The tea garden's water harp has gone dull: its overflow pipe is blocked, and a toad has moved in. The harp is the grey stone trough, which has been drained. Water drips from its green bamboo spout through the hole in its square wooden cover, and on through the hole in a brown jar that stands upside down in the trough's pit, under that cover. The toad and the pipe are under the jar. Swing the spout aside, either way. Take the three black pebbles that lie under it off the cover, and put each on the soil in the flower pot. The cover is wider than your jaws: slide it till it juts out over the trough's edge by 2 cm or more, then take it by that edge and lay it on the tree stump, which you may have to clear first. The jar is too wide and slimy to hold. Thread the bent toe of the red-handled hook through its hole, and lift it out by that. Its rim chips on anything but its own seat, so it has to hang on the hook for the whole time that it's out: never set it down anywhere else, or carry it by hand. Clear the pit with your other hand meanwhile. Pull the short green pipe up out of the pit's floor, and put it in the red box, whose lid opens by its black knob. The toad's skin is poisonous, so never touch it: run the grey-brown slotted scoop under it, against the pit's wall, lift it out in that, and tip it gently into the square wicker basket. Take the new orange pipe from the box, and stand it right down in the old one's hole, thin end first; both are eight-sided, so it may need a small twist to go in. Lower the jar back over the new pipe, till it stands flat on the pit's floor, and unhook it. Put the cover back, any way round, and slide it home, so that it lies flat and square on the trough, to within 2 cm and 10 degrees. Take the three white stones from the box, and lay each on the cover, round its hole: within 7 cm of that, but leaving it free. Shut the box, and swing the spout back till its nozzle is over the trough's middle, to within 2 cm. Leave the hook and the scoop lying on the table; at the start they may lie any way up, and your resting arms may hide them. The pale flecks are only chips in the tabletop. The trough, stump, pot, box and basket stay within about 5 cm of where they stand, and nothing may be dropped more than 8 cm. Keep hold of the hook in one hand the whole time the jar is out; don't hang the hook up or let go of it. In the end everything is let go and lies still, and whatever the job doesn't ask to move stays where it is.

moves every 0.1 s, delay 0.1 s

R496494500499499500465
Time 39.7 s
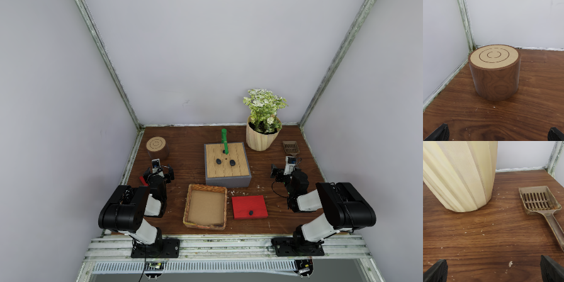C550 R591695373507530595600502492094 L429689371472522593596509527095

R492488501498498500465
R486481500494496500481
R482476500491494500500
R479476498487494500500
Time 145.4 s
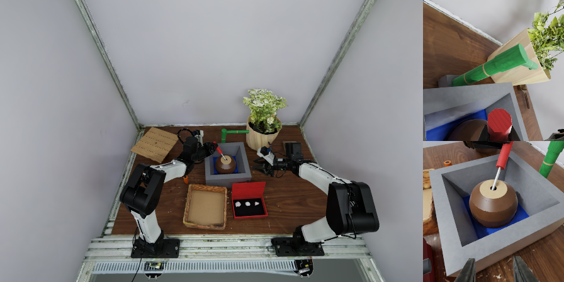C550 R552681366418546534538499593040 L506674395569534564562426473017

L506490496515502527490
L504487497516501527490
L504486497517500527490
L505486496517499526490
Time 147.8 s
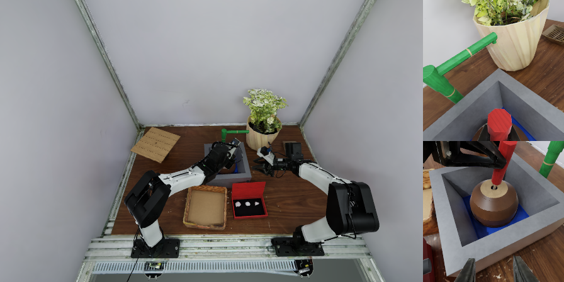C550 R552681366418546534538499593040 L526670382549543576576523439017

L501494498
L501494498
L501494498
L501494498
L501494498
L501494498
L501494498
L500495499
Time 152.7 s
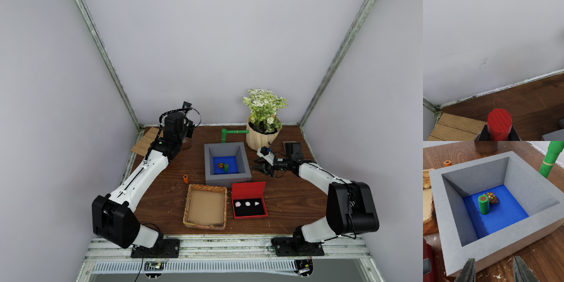C550 R552681366418546534538499593040 L465630399502532595596527489017

L444481520506488500490
L444480522506488500490
L444479525507488500490
L456485522507491500490
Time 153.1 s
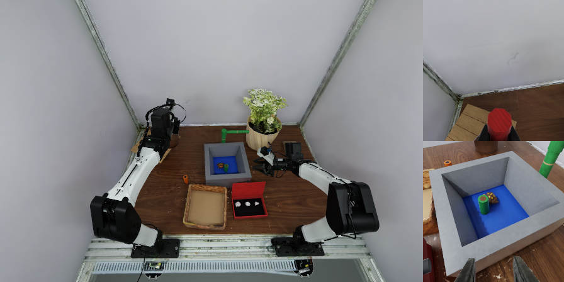C550 R552681366418546534538499593040 L445630405487532594596527504017

L468491517507494500490
L485493511507498501490
L494495508506500501490
L497497507505501501490
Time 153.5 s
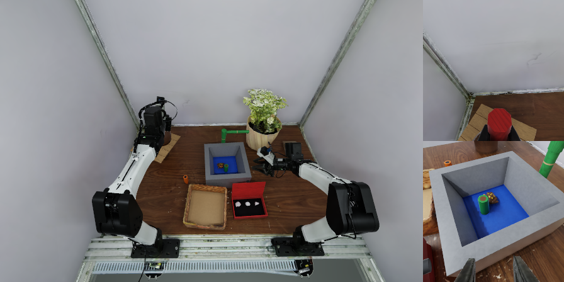C550 R552681366418546534538499593040 L438631407481530594596527510017

L497494506504501501490
L497491506504501501490
L497491506504501501490
L497491506504501501490
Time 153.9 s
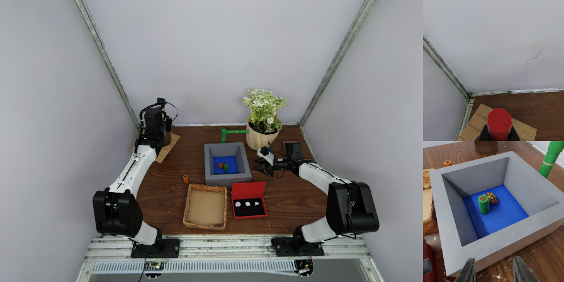C550 R552681366418546534538499593040 L438632407481530594596527510017

L497491506504501501490
L497491506504501501490
L497491506504501501490
L497492505504501500490
L498493504503501500490
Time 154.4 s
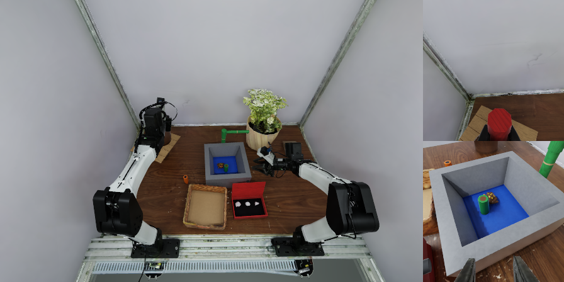C550 R552681366418546534538499593040 L437631408482528594596528510017

L500493502
L501495501
L500496501
L500496501
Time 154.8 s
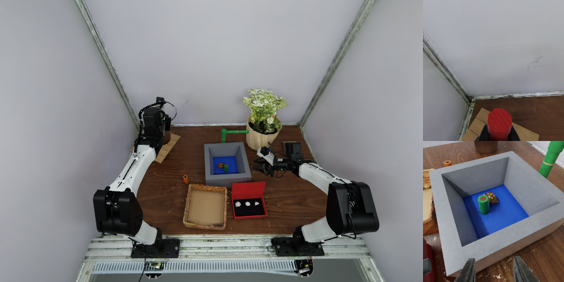C550 R552681366418546534538499593040 L437631409482527595596527510017

L500496501
L500496501
L500496501
L500496500
L500495500
L500495500
L500496500
L499496500
L499496500
L500496500
L500496500
L500496500
R496503497488505493506 L500496500
R493507493475510486506 L500496500
R484502497469514478500 L500496500
R477498499467516472500 L500496500
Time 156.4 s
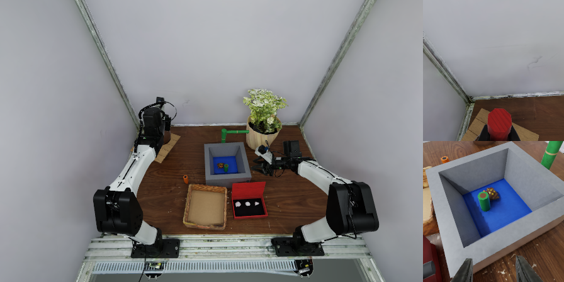C550 R550680365423555532542505591045 L437631409482527595596527510017

R475503501470518468500 L500496500
R476509501472519465500 L500496500
R478514504479521464500 L500497500
R478515508485522463500
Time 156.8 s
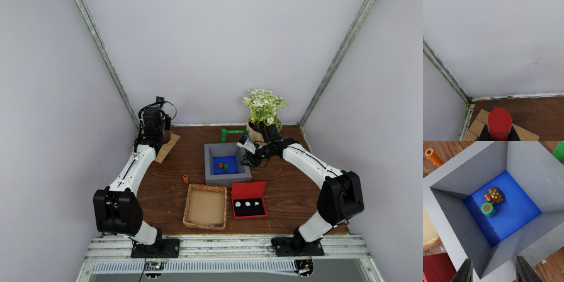C550 R534675369448583522554511583045 L437630409482526595596527510017

R473524509492520465500
R468530510497517467500
R476541506495510475500
R485546503493505483500
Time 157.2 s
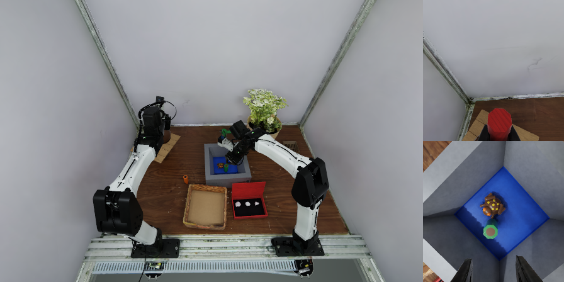C550 R520681371474594522564499577045 L437630409482526595596527510017

R499540501492503488500
R506530503494503491500
R504520503497502494500
R504515502498501495500
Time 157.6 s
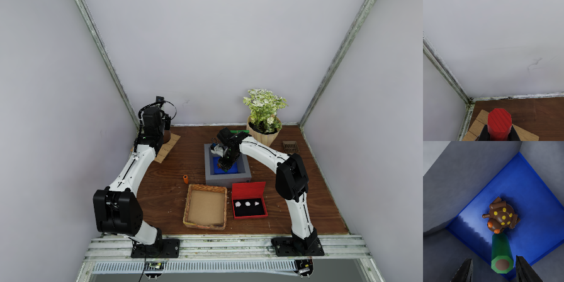C550 R516693371486598514565498576045 L437630409482526595596527510017

R503512502498501496500
R503512502498501496500
R502509502499501497500
R503505502
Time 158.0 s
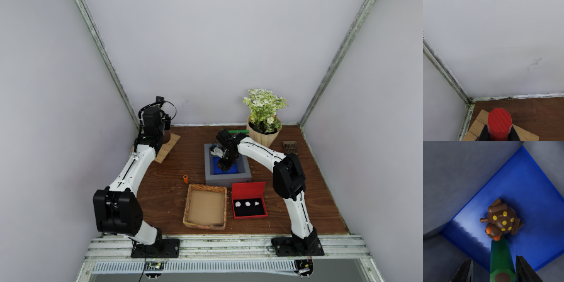C550 R516696371488598513565498576045 L437630409482526595596527510017

R503503502
R503503502
R503503502
R503503502
R503503502
R502503502
R502502502
R502502502
R502502502
R502502501
R502502501
R502502501500500498464
R502503501500500498464
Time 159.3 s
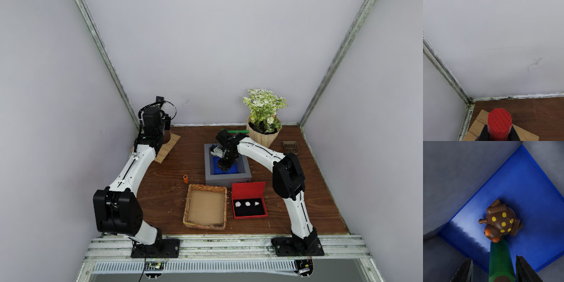C550 R516697371488598513565498576029 L437630409482526595596527510017

R502502501500500498480
R500502499499500499488
R500502499499500499488
R500502499499500499488
R500498499
R500493499
R502487500
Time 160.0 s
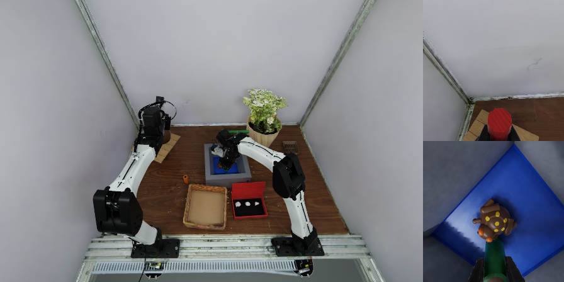C550 R517696372489598514566496575022 L437630409482526595596527510017

R503483500499501499490
R504481498498501498490
R506480495497500497490
R508468486495496499490
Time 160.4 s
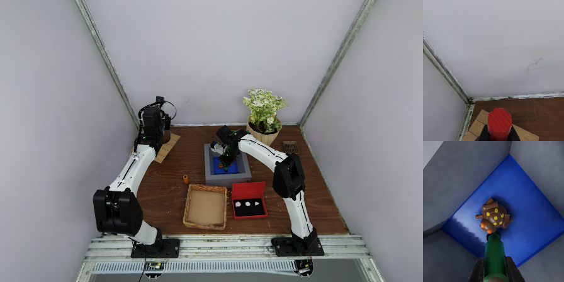C550 R517690373489598515566496575022 L437630409482526595596527510017

R509459478492491501490
R508443468494481510490
R507428461498472519490
R513426448501465527490
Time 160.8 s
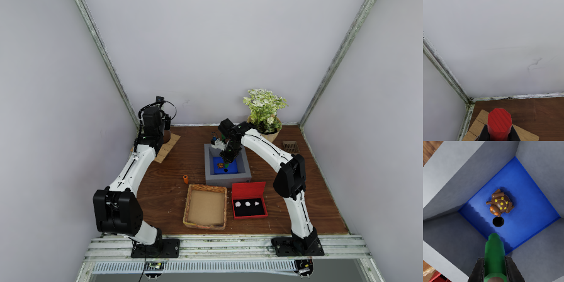C550 R519677368481598508556504582022 L437630409482526595596527510017

R517423439504460534490
R521442433506459536490
R520460434508459538490
R519484437509465536490
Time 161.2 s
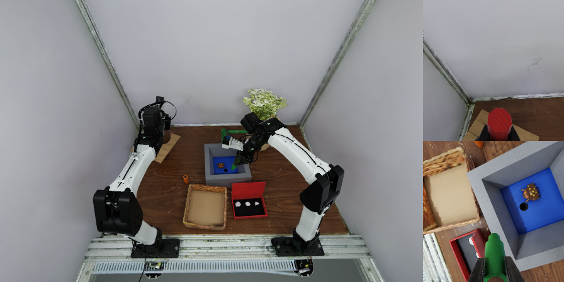C550 R530659350451587498524515596022 L437630409482526595596527510017

R516494444511471536490
R514506452514477535490
R513513460517481534490
R510525470520486530490
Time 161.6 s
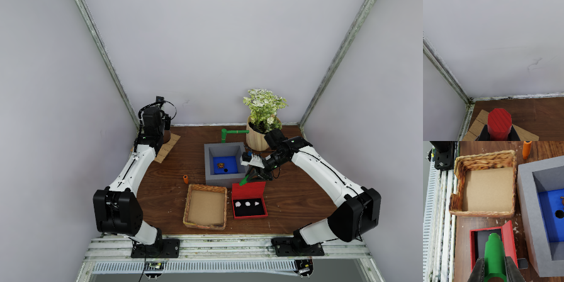C550 R540665334429569490500514599022 L437630409482526595596527510017

R508534477522490526490
R507544480523493524490
R508549481523495523490
R506551483515497517490
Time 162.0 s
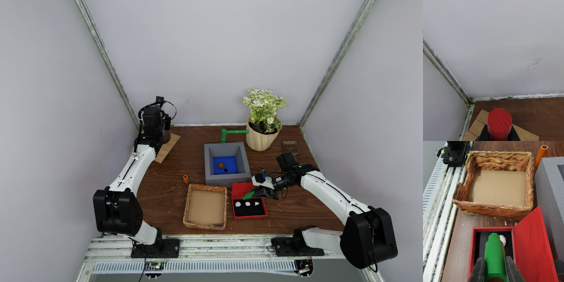C550 R545681325418557494495504600022 L437630409482526595596527510017

R504549486507499511490
R499537493504499507490
R498530495501499505490
R497519499503499505490
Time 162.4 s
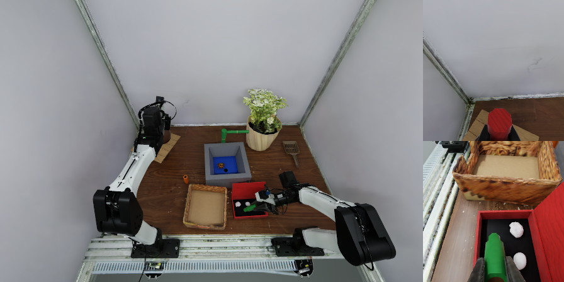C550 R548701319414551495495502600022 L437630409482526595596527510017

R497513501503498505490
R497508500503498505490
R497505499502499505490
R497501497502499505490
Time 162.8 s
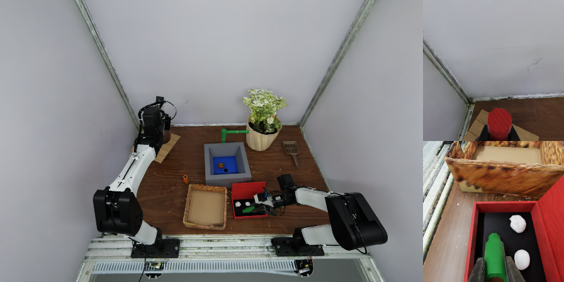C550 R548705320414550496495500600022 L437630409482526595596527510017

R497499496500499504490
R498499495499499503490
R498499495498499503490
R499499494498499503490
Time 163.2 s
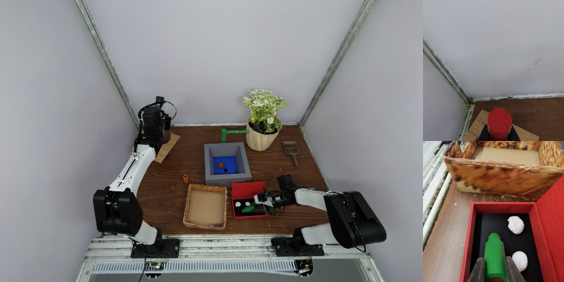C550 R547706321413549497495497600022 L437630409482526595596527510017

R499499494498499503490
R499499494
R499499494
R499499494
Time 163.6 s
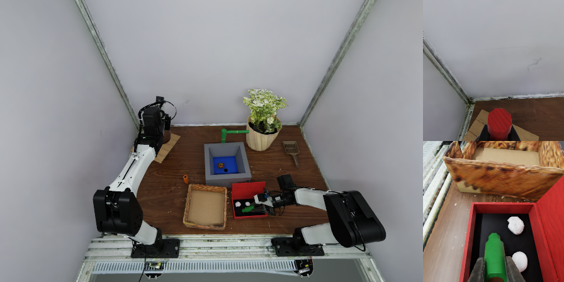C550 R547706321413549496494497600022 L437630409482526595596527510017

R499499494
R499499494
R499499494
R499499495
R499499496
R499499498
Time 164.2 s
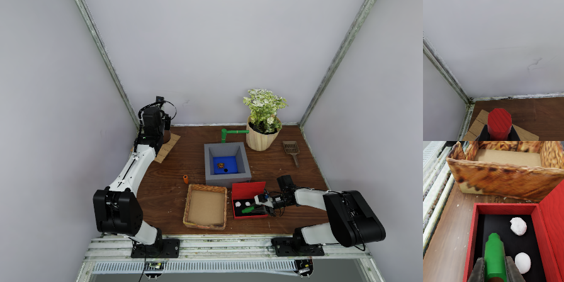C550 R547706320412548496494498600022 L437630409482526595596527510017

R500499498
hold
hold
hold
hold
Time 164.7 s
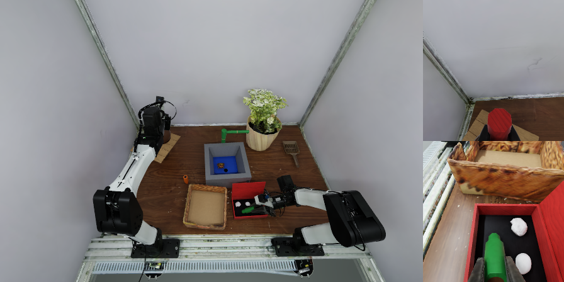C550 R547706319412547495494498600022 L437630409482526595596527510017

hold
hold
hold
hold
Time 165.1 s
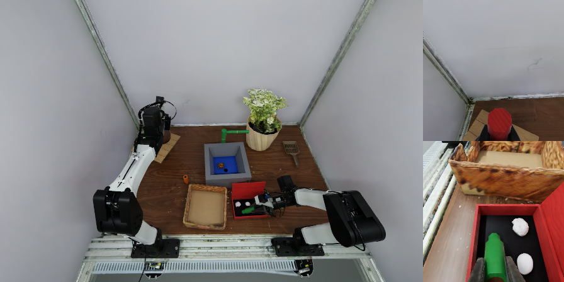C550 R547706319412547495494499600022 L437630409482526595596527510017

hold
R500500501500500500521
R500500501500500500521
R500500501501500500516
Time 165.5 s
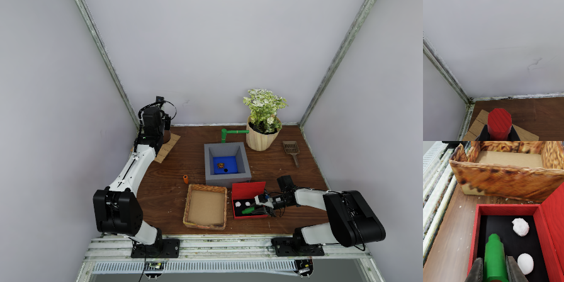C550 R547705319412547495494499600033 L437630409482526595596527510017

hold
hold
hold
R500488498499500499500
R499475495498499499500
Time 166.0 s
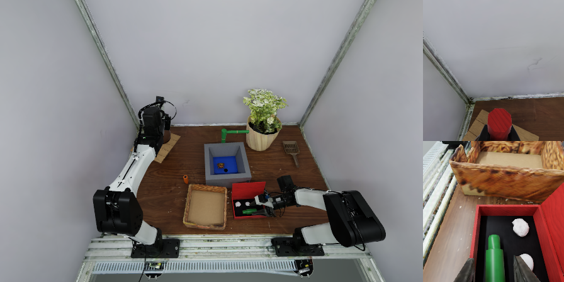C550 R547705319412547495494500600041 L437630409482526595596527510017

R507464497497504498500
R515460501496509498500
R528474507497518498500
R536487512498523498500
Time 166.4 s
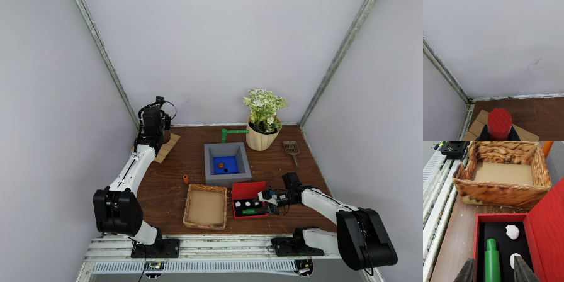C550 R551694321412546504503498600041 L437630409482526595596527510017

R541496519499527499500
R543501522499528499500
R551502534500533500500
R558501545501538500500
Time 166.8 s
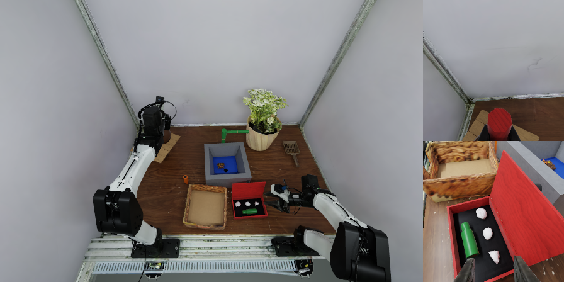C550 R566693329418547534537498593041 L437630409482526595596527510017

R557499551503538501500
R554497554504536501500
R549495551505532500500
R548494550506531500500
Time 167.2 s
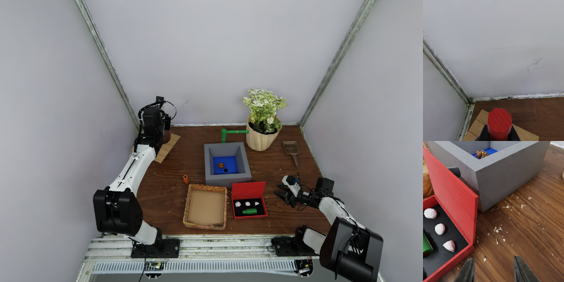C550 R580694341434544561568499573041 L437630409482526595596527510017

R550494551506531499500
R553493553506531498500
R557490557508532497500
R559488559509533497500
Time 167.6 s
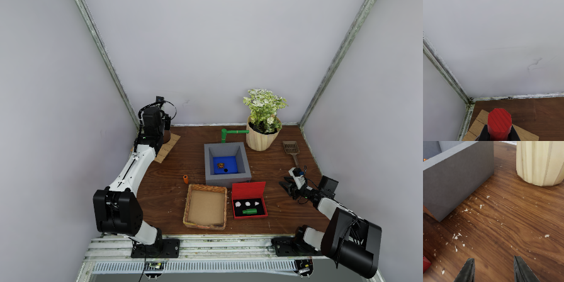C550 R591696354452543576585501553041 L437630409482526595596527510017

R562486561511535497500
R565483563513537497500
R570482569513538496500
R572482573513538496500
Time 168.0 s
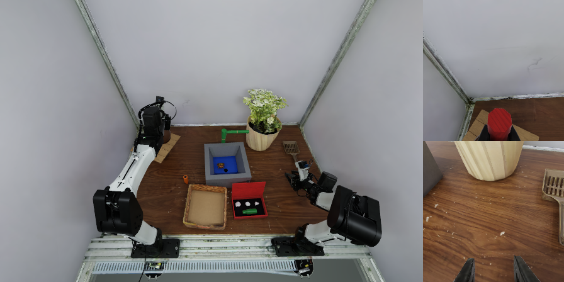C550 R605701368476544587597503525041 L437630409482526595596527510017

R566488572512533496500
R557495567511528496500
R537508545509519496500
R521518526506511497500
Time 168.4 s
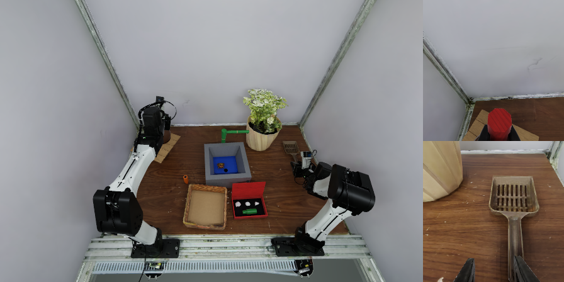C550 R617705385496542590600502504041 L437630409482526595596527510017

R512515513506507497500
R510506512507505496500
R509501510507505496500
R508504508504505497500
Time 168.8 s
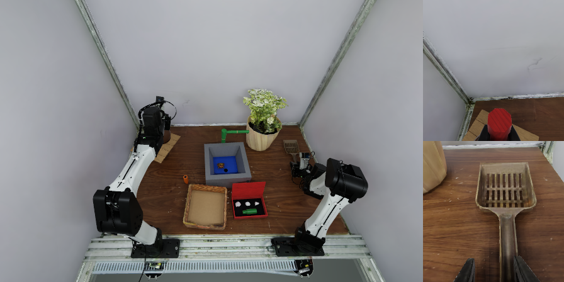C550 R620712389500539592600500500041 L437630409482526595596527510017

R507504506503505498500
R506504505501505499500
R505504504500505500500
R505504504500505500500
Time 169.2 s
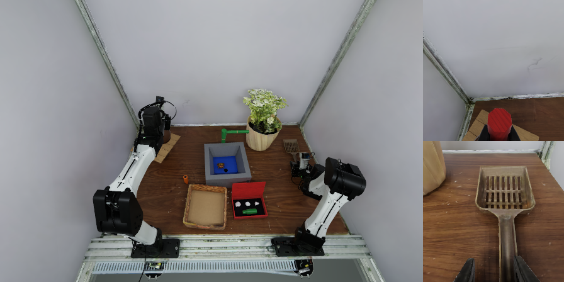C550 R620712389500537593600499500041 L437630409482526595596527510017

R504504504500504500500
R504504504500504500500
R505504504500504500500
R505504504500505500500
R505504504499505500500
R505504504499505500500
R505504504499505500500
R505504503499504500500
R505504503499504500500
R505501505499505500523
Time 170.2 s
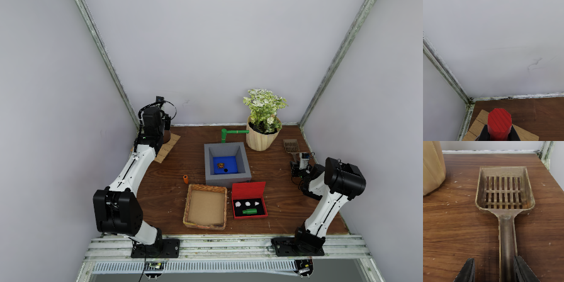C550 R620712389501537593600499500041 L437630409482526595596527510017

R507499507499505500523
R510500508499506500513
R515497512502506499500
R515495513504505498500
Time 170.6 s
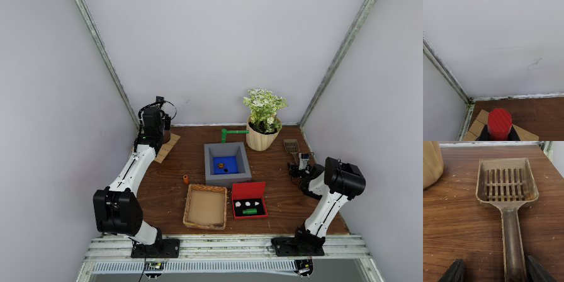C550 R620714389501540592600501499063 L437630409482526595596527510017

R514496512504505497500
R510496509503504498500
R510494508503505498500
R510494508503505498500
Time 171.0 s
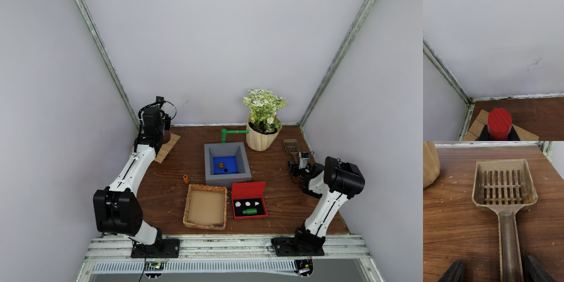C550 R621714391501540592600501499063 L437630409482526595596527510017

R510494508503505498500
R510494508503504498500
R509494507503504498500
R509494507503504497500
R509494507503505497500
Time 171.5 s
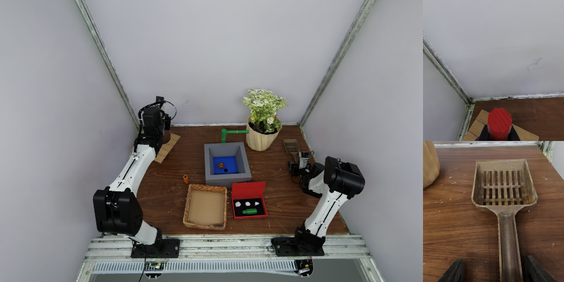C550 R621714391501540592600501499063 L437630409482526595596527510017

R509494507504505498500
R509494507504505498500
R509494507504505497500
R509494507503504497500
R509494506503505497500
R510494507503504498500
R511494508503503498500
R511494509503503498500
R511494509503503497500
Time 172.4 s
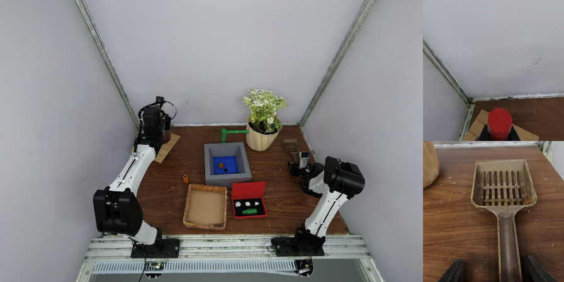C550 R621714391501540592600501499063 L437630409482526595596527510017

R509494508503503497500
R509494507504503497500
R508494507504503497500
R508494507504503497500
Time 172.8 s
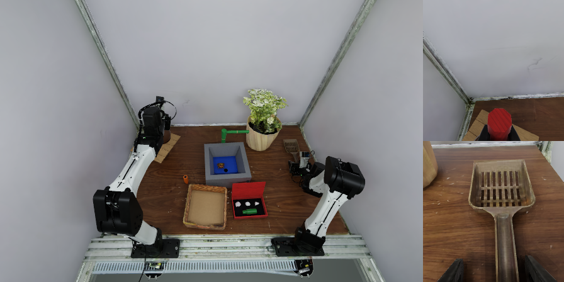C550 R622714392501540592600501499063 L437630409482526595596527510017

R508494507504503497500
R508494507504503497500
R508494507504503497500
R508494507504503497500
R508494507504503497500
R508494506503503498500
R507494504502503498500
R505494503502502498500
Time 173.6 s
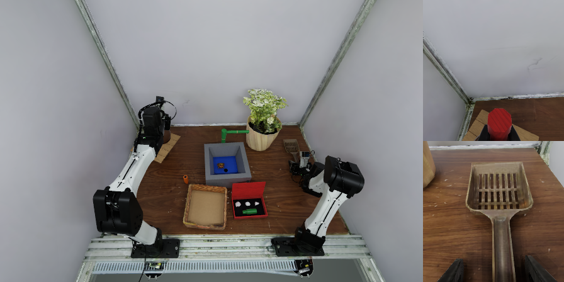C550 R623714393502539592600500498063 L437630409482526595596527510017

R504495502
R504495502
R504495502
R504495502
R504495502
R504495502
R503495502
R502496502
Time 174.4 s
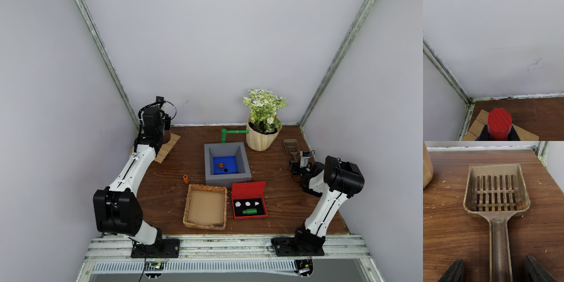C550 R623714393503538592600499497063 L437630409482526595596527510017

R501497501
R501497501
R501498501
R500498501
R500498501
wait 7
R500499500500500500460
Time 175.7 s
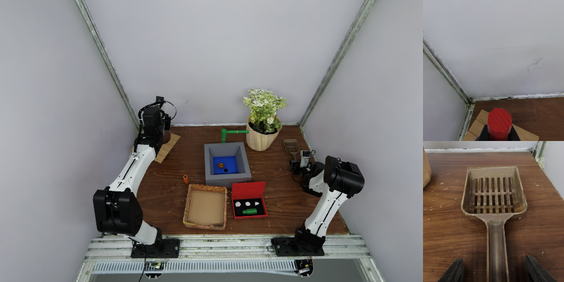C550 R624713393504538592600499496063 L437630409482526595596527510017

R500499500500500500460
R500499500500500500460
R500499500500500500476
R500499500500500500482
